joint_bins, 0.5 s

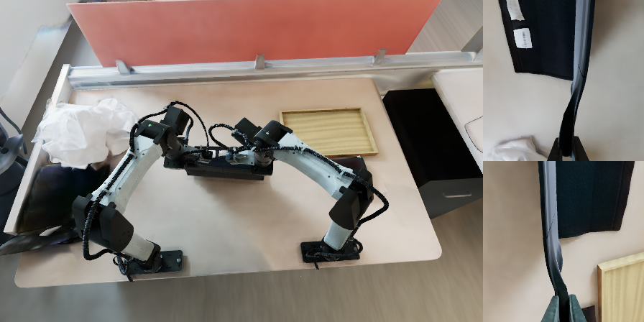R joints 46 101 98 -80 10 -37, 266 -80 191, 21 -3 -98, 97 -14 21, 8. L joints -23 91 86 -72 -2 75, 306 186 189, 22 -5 -97, -96 14 -23, 8. Camera -117 10 956, 47 -3 -88, -6 -100 0

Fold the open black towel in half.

122 134 138 128 130 122 0 130 137 140 129 128 130 0
